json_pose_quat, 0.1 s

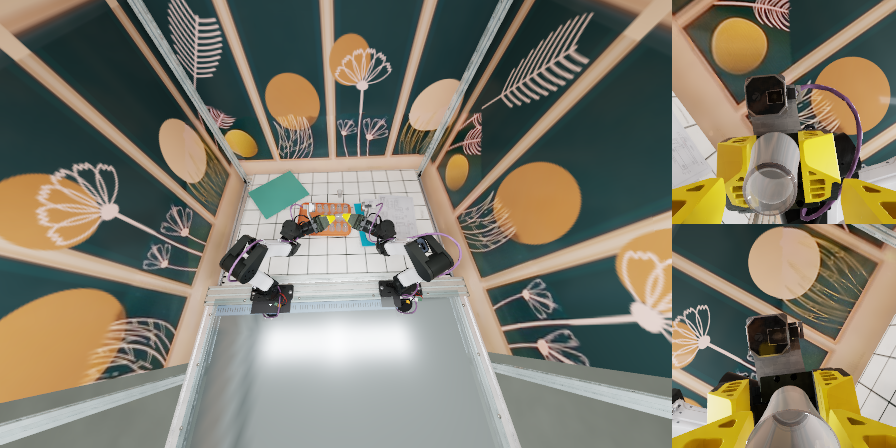R 269 -51 243, 38 90 22, 50 0 -87, 32. L 262 5 245, 29 -93 21, -58 0 81, 51. Camera -167 -11 946, 49 0 -87, -3 -100 -2
{"right": {"position": [0.269, -0.051, 0.243], "rotation": [0.707, -0.623, -0.022, -0.334], "gripper": 0.032}, "left": {"position": [0.262, 0.005, 0.245], "rotation": [0.701, 0.624, -0.089, 0.335], "gripper": 0.051}}

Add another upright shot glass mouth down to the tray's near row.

{"right": {"gripper": 0.018}, "left": {"position": [0.267, -0.007, 0.243], "rotation": [0.702, 0.628, -0.095, 0.323], "gripper": 0.052}}
